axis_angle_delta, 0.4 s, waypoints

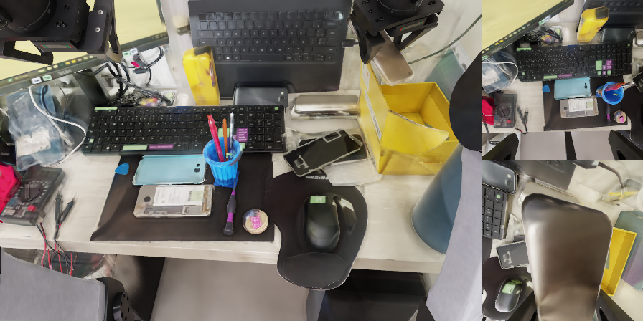R 415 -166 224, 25 -4 -97, 35 -93 13, 54. L 278 252 303, 47 -1 -88, 0 -100 2, 92. Camera -80 1 530, 64 10 -77, 9 -99 -5

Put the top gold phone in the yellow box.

right position: 0.6 -7.2 0.7; rotation: 0.05 -0.59 -0.81 15.8; gripper: 4.3
left position: 0.0 0.0 0.0; gripper: 9.2
